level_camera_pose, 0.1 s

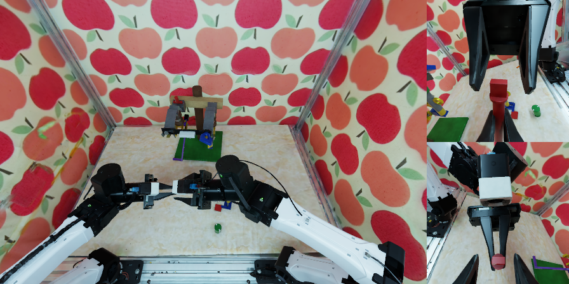R -99 484 227, -94 32 15, 3 -36 93, 41. L -124 526 245, 98 13 13, 7 37 -92, 11. Camera 798, 0 76 65, 100 0 0
R475621307406532515503464593041 L469631311598513513507537408011

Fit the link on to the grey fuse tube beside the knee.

R475621307406532515503464593000 L469632311598514513507537408000
